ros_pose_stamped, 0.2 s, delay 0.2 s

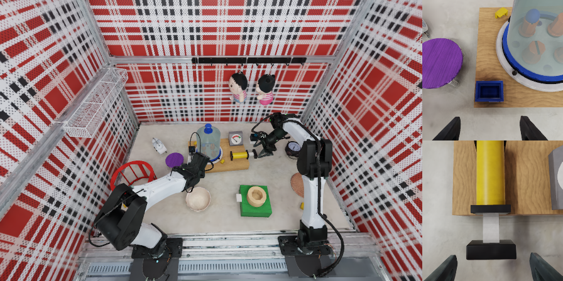R 437 -182 93, -4 52 -85, 100 9 0, 75. L 330 166 103, 71 7 -70, 8 -100 -2, 62. Camera -140 91 837, 66 -2 -75, -2 -100 1
right_pose: {position: {x: 0.4374, y: -0.1823, z: 0.0930}, orientation: {x: -0.649, y: -0.710, z: -0.184, w: 0.199}}
right_gripper: {position: 0.0750}
left_pose: {position: {x: 0.3295, y: 0.1656, z: 0.1035}, orientation: {x: -0.922, y: -0.033, z: -0.386, w: 0.025}}
left_gripper: {position: 0.0616}

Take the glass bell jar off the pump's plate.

right_pose: {position: {x: 0.4325, y: -0.1867, z: 0.0999}, orientation: {x: -0.645, y: -0.714, z: -0.183, w: 0.201}}
right_gripper: {position: 0.0757}
left_pose: {position: {x: 0.3348, y: 0.1596, z: 0.1830}, orientation: {x: -0.907, y: -0.054, z: -0.417, w: 0.031}}
left_gripper: {position: 0.0618}
